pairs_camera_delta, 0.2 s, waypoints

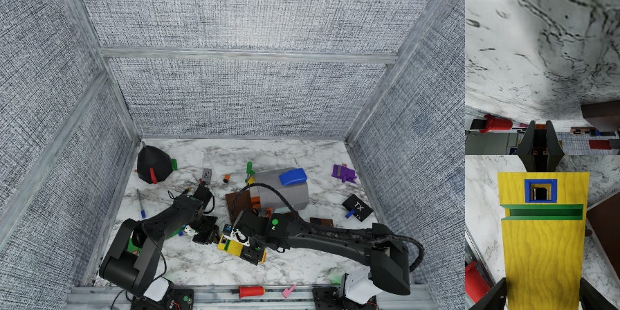R 54 326 790, -27 53 80, 34 -73 60, 72. L -59 320 840, 44 69 57, 33 -72 61, 12. Camera 900, 3 -63 -78

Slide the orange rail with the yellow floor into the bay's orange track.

R: position x=+0 y=+0 z=+0 rotation rx=-0.1 ry=+0.0 rz=+0.0 grip=-3 | L: position x=+6 y=+2 z=-1 rotation rx=-0.1 ry=+0.2 rz=-0.3 grip=-3
